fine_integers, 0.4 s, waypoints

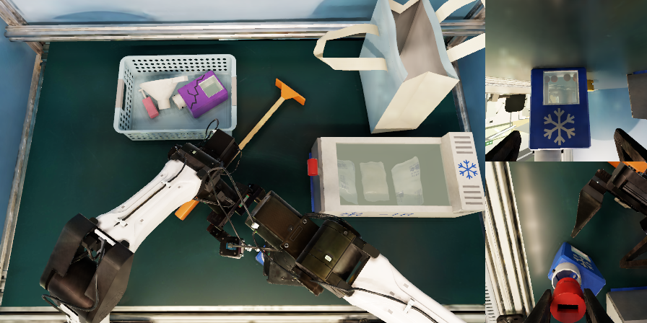R 175 -51 166, 1 25 -97, 100 -9 -1, 30. L 234 -18 86, -50 -65 -58, 79 -62 1, 92. Camera 150 -1 853, 29 1 -96, 0 -100 -1
17477,-5114,16563,-21850,-19860,-2664,3048,23362,-1779,8609,22323,10740,-11395,9184

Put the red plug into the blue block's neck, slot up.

17472,-5113,16562,-21879,-19851,-2656,32,22431,-1840,9425,22387,10905,-11616,9220
